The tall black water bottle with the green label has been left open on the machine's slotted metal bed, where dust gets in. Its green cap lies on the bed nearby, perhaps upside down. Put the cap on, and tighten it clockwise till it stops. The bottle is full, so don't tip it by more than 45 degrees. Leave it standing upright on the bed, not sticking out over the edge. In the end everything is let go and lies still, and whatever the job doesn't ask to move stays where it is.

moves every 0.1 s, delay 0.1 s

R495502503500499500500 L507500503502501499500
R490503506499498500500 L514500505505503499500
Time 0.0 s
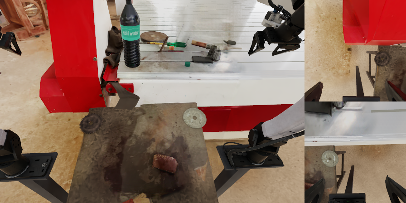C544 R607562386498589545600501504092 L372563373498590545600499505092

R479507514498496500463 L532500511511506497500
R470510521498495499463 L547498514516509495500
R461513527498494499483 L564496516521512492500
R456515530497494498500 L572498518523513490500
R454516532496494498500 L577500519522513489500
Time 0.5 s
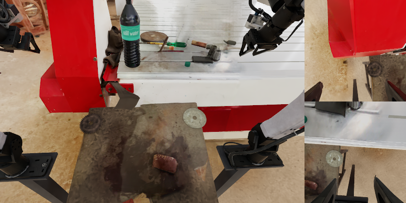C544 R595567393494591541599501514055 L389563382508577563600497491092

R453514534497494498500 L576503518521512489500
R453507537500494499500 L573504519521511490500
R452504537502493499500 L570505518521511491500
R451504537502493499500 L568505519521511492500
R449505537501492499500 L567506520520511493500
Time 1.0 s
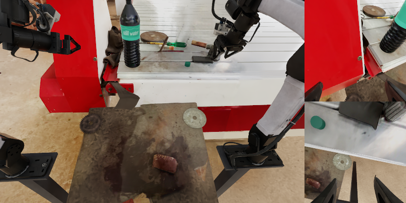C544 R575577405491595530596500528055 L424562393536545582593490464092

R449506538501492500500 L569511521519512495500
R449508536500492500500 L570514522519512496500
R454507531500492500500 L564514519518512497500
R457505528500493500500 L557514517517511500500
R467501521501494500500 L541513511512508502500
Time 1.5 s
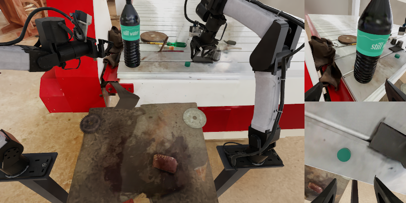C544 R555584419490597524592500540055 L454562403555510583584493445092

R475498517502495501500 L531509507509506502500
R485495509503497501500 L518501502506504502500
R490492506503498502500 L511497499505503502500
R493492502503498501500 L507493498504503501500
R493493502503498501500 L506493498504503501500
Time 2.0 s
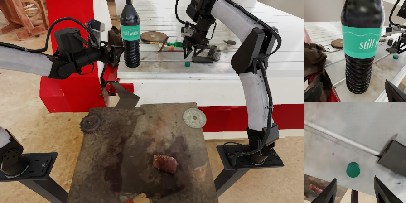C544 R549586424489597523591500542055 L462567406559504581581498441092

R493495501502498501500 L506494498503503501500
R494496502 L506494498503502501500
R495496502 L505495499503502501500
R497499501 L504494499
L503495500
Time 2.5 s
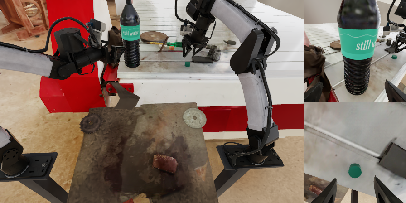C544 R548584424488596524590500544055 L463566406560503580580500440092

L502495500
L501496500
hold
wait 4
R502502496 L502499502
R503505493498500499500 L505497504
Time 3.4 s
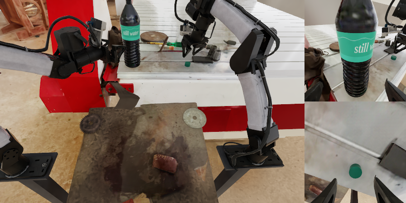C544 R547584424488596525590500544055 L464565406561502580580501439092

R505509489497500498495 L509496508
R506505489499500499495 L511496510
R504505492 L513497512
R503501494 L513498514
R502497496503500501500 L515500520
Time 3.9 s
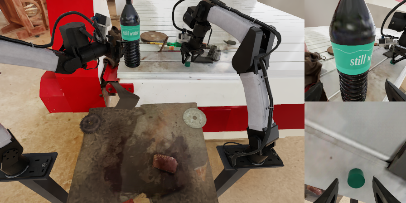C544 R548593423491598519590500544050 L469561409562501579579501438092

R502496496 L516503525
R502494496 L518506528
R503494496 L518507529498498501500
R503493496503501502500 L515505526
R503495496 L514505522
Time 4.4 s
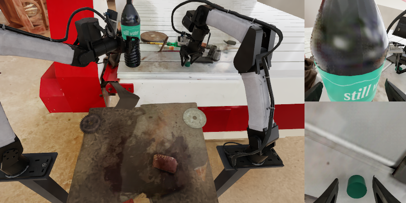C544 R547596424490598520590500544050 L477561420561501580580501439092

R503496496 L510505516
R503497496 L508505511
R503497495 L504505506
R504497495 L502506503
R504497495 L501506501
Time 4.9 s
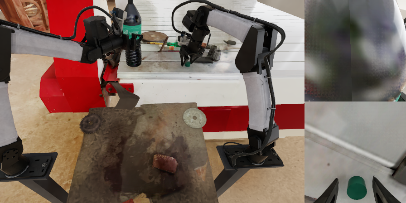C544 R547596424490597521590500544050 L481560425560500580580501440092

R504497495 L500506501
R504497495 L500506501
R503497495 L500506501
R503497497 L500506501
R502497499 L501506501
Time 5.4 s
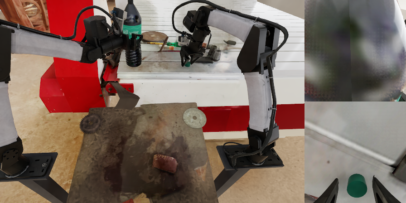C544 R548596423490597521590500544050 L481561425560501580580501440092

R501497500 L500506501
R501497500 L500505501
R501497500 L500504500
R501497500 L501503500
R501497501 L500502500
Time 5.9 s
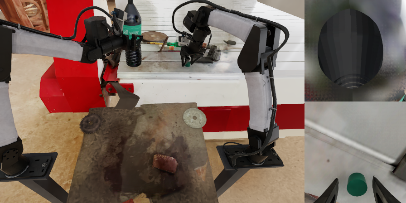C544 R548596423490597521590500544050 L481561426560502580580501440092

R501497500
R500498501
R500498500
hold
hold
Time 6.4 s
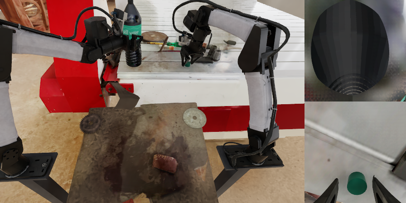C544 R548596423490597522590500544050 L481562426560502580580501440092

R500500500500500500460 L500501500499500500460
R500500500500500500460 L500501500499500500460
R500500500500500500471 L502500498500501500460
R500500501500500500473 L502500499500501500460
R500500500500500500473 L501501499499500500460
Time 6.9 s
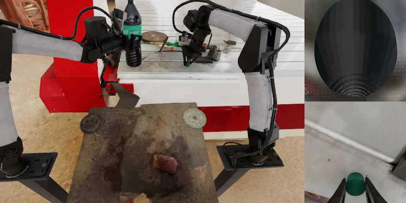C544 R548596423490597522590500544027 L480562426560502580580501440084

R500500500500500500473 L501500499
R500496500 L501497498
R501492499501500500490 L501494498
R502479496505500502490 L502485493500502500490
R504467493509500504490 L503477487500503499490
R507453484514498506490 L505471472501506498490
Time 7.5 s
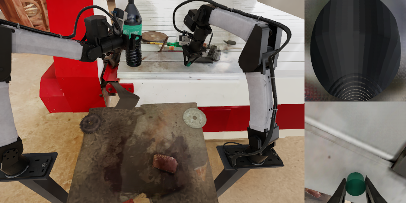C544 R548593422489597523590500544027 L480562426560504580580501440084

R508449477516497507490 L506464456502509497490
R505458470515491506490 L510464438503514497490
R501468467514485504490 L513464424504517495490
R491486466511477500490 L514466418505519495490
R483496466509471497490 L513467417506520494490
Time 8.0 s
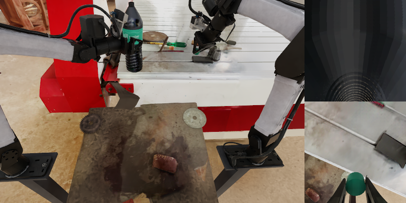C544 R552573411478587544587498549027 L483562411568511573573501432084

R478503466508466495490 L510469419506519496490
R478504466508464494490 L508472421505518497490
R477503466509463495490 L506474422504517499490
R477501466510463495490 L505471424505516499490
R477501465510463495490 L501447431511514494490
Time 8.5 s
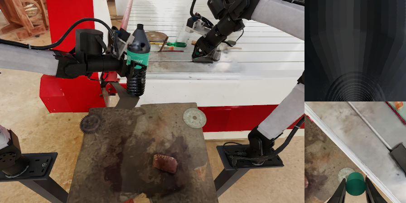C544 R546571397464583543562487577027 L490572380582525552554501416084

R476501465510463495490 L501450427510515494490
R476501465511463495490 L503465432509515496490
R476501465511463496490 L502478441508513498490
R477501464511462496490 L500497451505510501490
R477501464511462496490 L500509460505507502490
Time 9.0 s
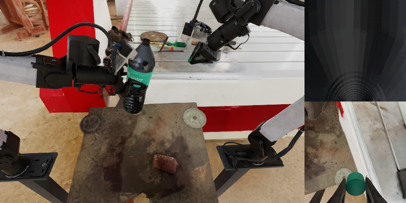C544 R539569382451580535523473593027 L492578354587536535535507407084

R477502464510462495490 L500503473509504500490
R478503463510463495490 L504496482511502498490
R479504462510463495490 L506499485512501498490
R480503462510463495490 L508507486512501500490
R480503461510463495490 L509506488511501500490
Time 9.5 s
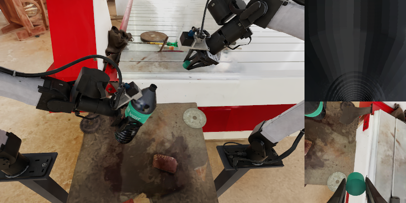C544 R532567368442578522480460589028 L490602337580555522521508403084

R480502462510463495490 L510502492511500499490
R479499463511464497490 L512487499511499494490
R478496464511464498490 L514475505511498491490
R477493465511464498490 L514464510511497488490
R476493466511464498490 L514458513511497487490
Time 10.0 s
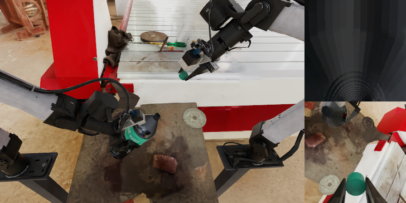C544 R527568352441580506442453566028 L489618329572567518514512402084

R475496467511464498490 L514456514510497486490
R475498466511464497490 L514456513510497486490
R476498466511464497490 L514457513509497486490
R475497466511464497490 L514457513509497486490
R477499470510467498490 L511461511508497488490
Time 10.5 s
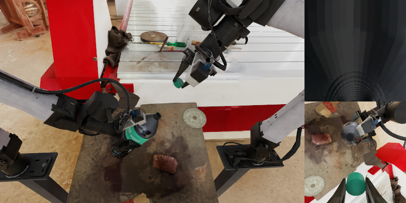C544 R520565338445583491418449528028 L490617329574564521515514402084

R478499473509470498490 L508466508506498491490
R483501480507476498490 L507470506504499492490
R484501485505482499490 L507476504503499493490
R488502492503488499490 L507484502501500495490
R490503496502493499490 L505490501
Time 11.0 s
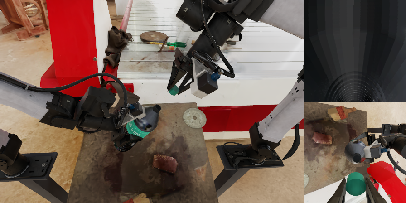C544 R516564329451586483413450497028 L492610332578558526518519403084

R491504498501495499490 L504494500
R491504498500496499490 L503496500
R491504498500497499490 L502497500
R491504498500497499490
R492504498
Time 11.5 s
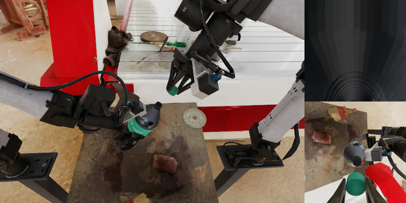C544 R515564328452586482414450493028 L493608332579556526518519404084

R495502499
R497499499
R499498499
hold
hold
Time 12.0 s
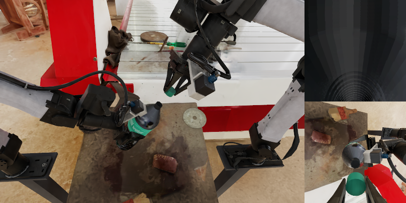C544 R513565328453586482413451492028 L493608332579556526518519404084

hold
R498505499
R495509498500500499490
R492518496500500497490
R490527496500501495490
R492530498500502494490
R496528500500503493490
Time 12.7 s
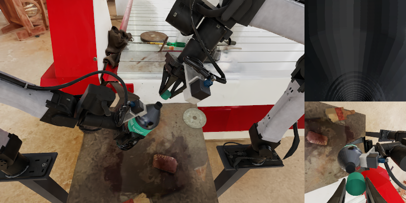C544 R510567326452585481415449489028 L493608332579556526518519403084

R499522502500504494490
R500518503500504496490
R500518504500504496490
R501519504500503496490
R500519504501503496490
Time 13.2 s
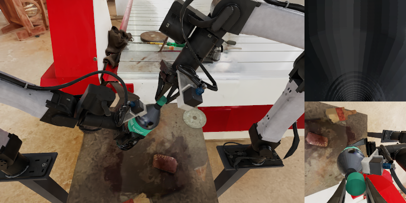C544 R508571326453586481414451490028 L493608332579556526518519403084

R499521504501503496490
R499520504501503496490
R500520504500503495490
R502517503500503495490
R502516503500503495490
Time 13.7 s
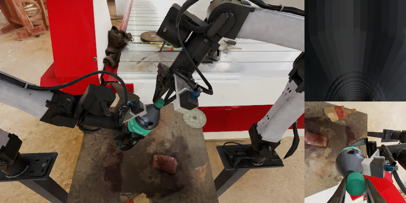C544 R506573326453586481414450490028 L493608332579556526518519403084

R503515503500503496490
R503515503500502496490
R503516503500502495490
R503515503500502495490
R502513503500502496490
R502511503501502497490 L502497500
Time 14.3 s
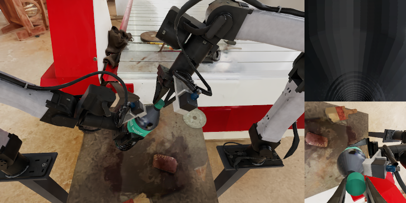C544 R507575326454587481413452491028 L492609332578558525518519403084

R501508503 L502497501
R500506502 L502496501
R498502499 L501498501
R500502499 L499502500
R500502499 L499502500
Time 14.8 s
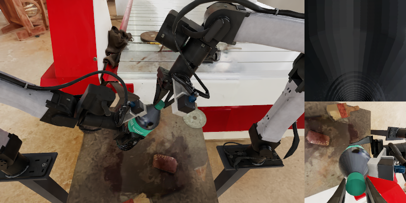C544 R507577327455588483412453492028 L493608332579556525517518403084

R500502499 L499502501
R500502499 L499502501
R500502499 L499502501
R500502499
R500502499
R500502499
R500502499
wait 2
R498505500499501500490
R495509501498502500490
R495509501496506500490
R495506501494510501490 L502497501
R496503501489519501490 L503494501
R497500501485527502490 L504492501
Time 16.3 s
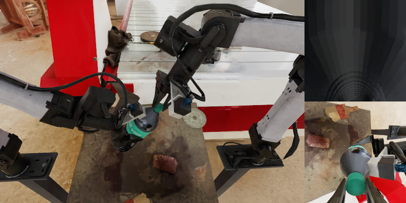C544 R506580327454587482412453499028 L491610331577559525517519403084

R498499500482533503490 L505492500500500497490
R498499500480536502490 L505492500500500497490
R499498500479537502490 L505492500500500497490
R500497500478538502490 L505492500500500497490
R500497500479539502490 L505491500500500497490
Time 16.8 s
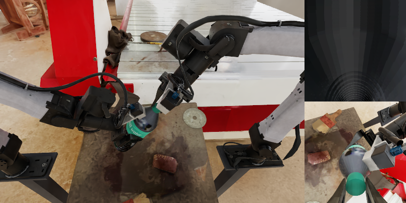C544 R505580327443581484422454543028 L491610332577559525517519403084

R500496500479539502490 L505492501500500497490
R501497500479540501490 L505492501
R501497500479540501490 L504492500
R501498500479540501490 L504493500
R501498500478540502490 L504494500
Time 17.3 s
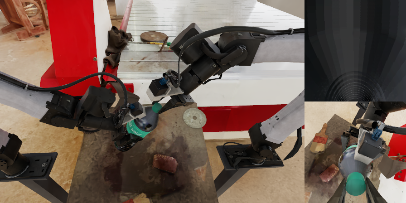C544 R505580327435576493454468583028 L492610332577558526518519403084

R501498500478540502490 L503494500
R501499500478540503490 L503494500
R501499500478540503490 L503495501
R501499501478540503490 L503495501
R501499501478540503490 L503495501
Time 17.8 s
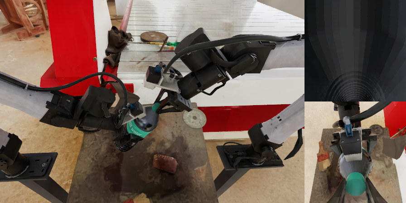C544 R505579328432573507499490600028 L492610331578558525517519403084

R501499501478540504490 L502495501
R500499502477541504490 L502495502
R500499508474547505490 L501494508503496499490
R499498511472553505490 L500493513505494499490
R500498512471557505490 L500493514505493499490
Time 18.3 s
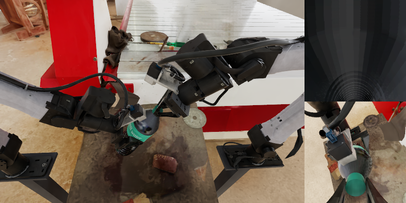C544 R505580325435574515535512593028 L492610328579558517511514402084

R501496511470559506490 L500494514505493499490
R502494512469561507490 L500494514505493499490
R502492514469564509490 L499494515504492499490
R502490513470565510490 L499495514503493499490
R502490509471563510490 L499497508501496499490
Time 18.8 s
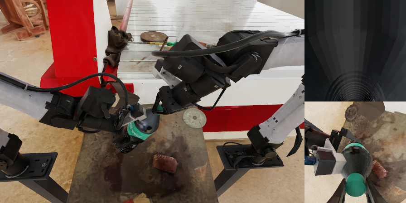C544 R505579325447581526578534553028 L493609329579557522513518403084

R502489510471565511490 L498499507500496500490
R502489511471566511490 L497500507499495500490
R502490510473564511490 L497503504498497501490
R502493508480548509490 L496506500497499501490
R501495507486536508490 L495507501497499502490
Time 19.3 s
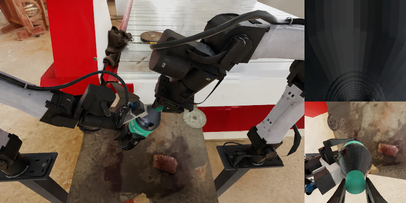C544 R506577325461587529589544488028 L494607331580555525516520403084

R502495508492524506490 L495507501
R503495508495517504490 L496507500
R503494507496514504490 L496505500
R504493506496512504490 L497505500
R504493505497511503490 L497504500
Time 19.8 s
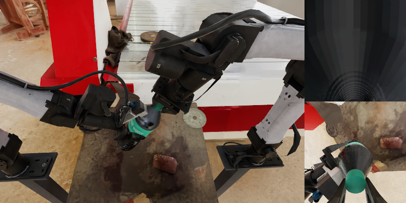C544 R505577326463588530584545470027 L494607331579556525517519403084

R503493505497509503490 L497504499
R503494504498508503490 L497505499
R502495502498506503490 L497506498
R502495501499505503490 L497506498
R501495501499505503490 L497506498
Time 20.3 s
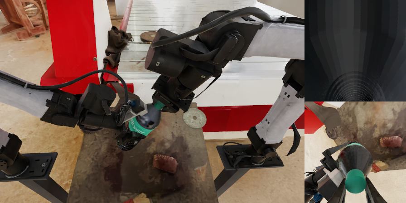C544 R506577327464588530582545465027 L494607331580555525518518403084

R501495500499504503490 L497506498
R501495500499504503490 L497505498
R501496500499504503490 L497505498
R501496500499504503490 L497505498
R501496500499504503490 L497505498
R501496500499504503490 L497505498
R501496501499504503490 L497505498
R501496500499504503490 L497505498
R501496500499504503490 L497505498
R501496501499504502490 L497505498
R501497501499504502490 L497506498
R500498501499504502490 L497507498
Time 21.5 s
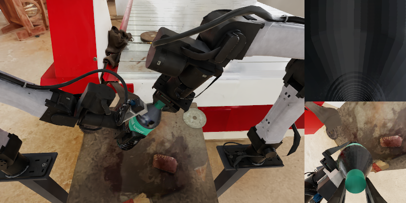C544 R506576327464588530582545464027 L494606331580555525518518403084

R500498501499504502490 L498507499
R500498501499504502490 L497507499
R500498501499504502490 L498507499
R500498501499504502490 L498507499
R500498501499504502490 L498507498
R500498501499504502490 L498506498
R500498501499504502490 L498506499
R500499501499504502490 L498506499
R500498501499504502490 L498506499
R500499501499504501490 L498506499
R500499501499504502490 L498506499
R500499501499504502490 L498505499
R501499501499503501490 L498505499
R501499501499504501490 L498505499
R500499501499503501490 L498505499
R500499501499503501490 L499505499
R500499501499503501519 L499505499
R500499500499503501520 L498505499
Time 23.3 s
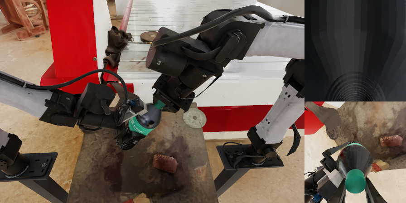C544 R506576327464588530581546464028 L494606332580554525518518403084

R500499500499502501516 L499504499
R493503499 L510490494500503496490
R492508498500497498500 L521476490499505491490
R492508498500497498500 L519478490499506492490
R495505498500496498500 L515483490499505494490
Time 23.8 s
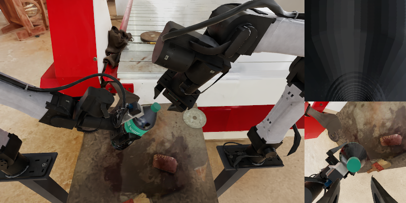C544 R509574328463588531578547458045 L489611334575559530522521405084

R498500497501496497500 L513486491499504495490
R506489496501495499500 L509491493499503497490
R514481496501494499500 L505496497
R525478496501489502540 L501495502499500499490
R532472495502485507540 L499493505500499498490
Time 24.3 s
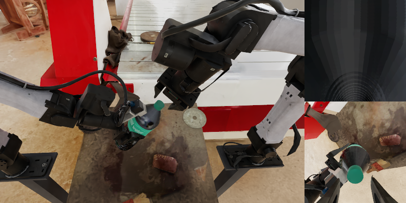C544 R510572328464588531578547458056 L493607332579556526518519403084

R542472494503479509524 L498477513500498494490
R545479493505473508506 L497462519500496490490
R544487491508468504500 L496441528501495485490
R543491490511465503500 L494423534501493481490
R540493490512465503500 L495412535501493478490
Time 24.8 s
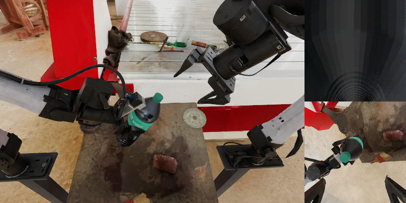C544 R526559326443579524571561465091 L493601336581552527521517404084

R538494490513465503500 L494410534501494477490
R528498490512469501500 L493416531500495478490
R519502490512472499500 L491422529500495480490
R509508491512476496500 L490432535500494482490
R504511492511480495500 L488438541500492482490
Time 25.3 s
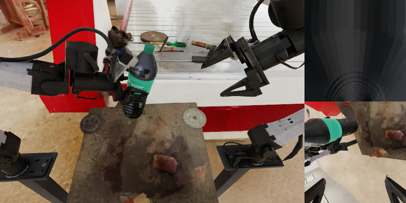C544 R539552325431571515568571480091 L493573351588530536534512407084

R502512493511482495500 L485449552500490483490
R502512495510484495500 L485460561501487483490
R502510496510485495500 L487472567500486485490
R502510496510485496500 L488484569499486489490
R501508496510486496500 L488491569498486492490
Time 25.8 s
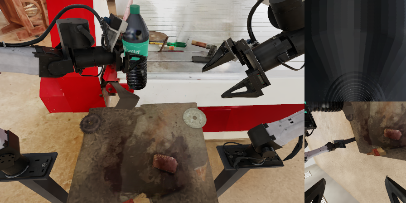C544 R539554324431572511570570484091 L489557375585510551551506414084

R501505497510488497500 L488488568498486492490
R500501499509490498500 L487483568499485494490
R500501499508492499500 L485478569500484495490
R500501500506494499500 L483478568500484496490
R500501500505495499500 L480483567500483497490
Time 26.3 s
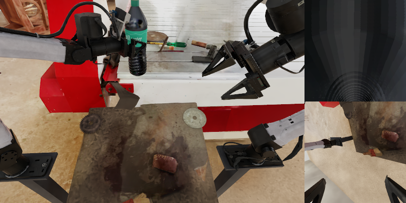C544 R540555324432573510572569493091 L487558403575510566566502425084

R500499500503497500500 L481494557500485498490
L483503547500487498490
L487508532500490498490
L490508522501493497490
L491500512502495496490
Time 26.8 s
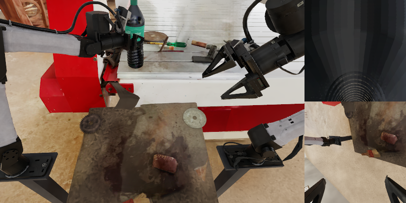C544 R540555324432573510573568498091 L483562423563512577577502436084

L491503508501497498490
L491504506500497498490
L491506505499497499490
L490506505499497499490
L490506505499497499490
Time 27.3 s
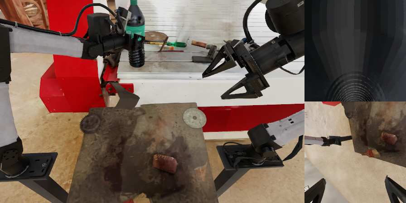C544 R540555324432573510573568498091 L484562424563508577577501437084

L490506504499497499490
L489506504498497500490
L489506504498497500514
L489506504498497500509
L490506503498497500508
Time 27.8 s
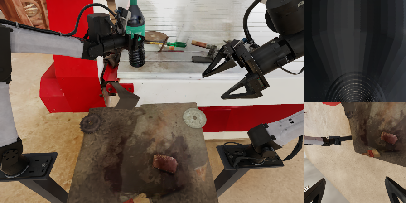C544 R540555324432573510573568498091 L484559424563505578578501437088

L494524502493498504500
L497536505492498505500
L499536505492499505500
L499535505493499505500
L499531505494499505500
